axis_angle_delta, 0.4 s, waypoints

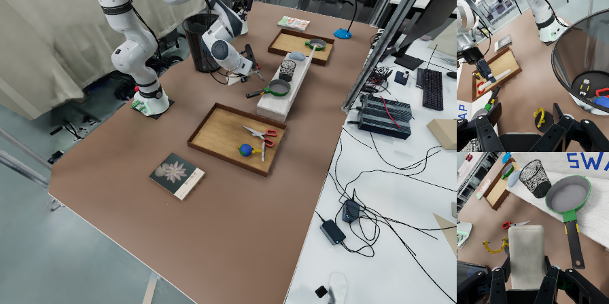R 422 -229 190, -1 70 -71, 66 -53 -53, 56. L 241 27 325, 2 -71 -71, -85 36 -38, 87. Camera 839 -1129 866, -29 49 -82, 87 49 -1

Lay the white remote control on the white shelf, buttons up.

right position: -0.5 8.1 4.2; rotation: 0.81 -0.46 0.35 22.4; gripper: 1.5
left position: 6.6 0.9 -1.0; rotation: -0.70 0.59 0.40 25.7; gripper: 8.7
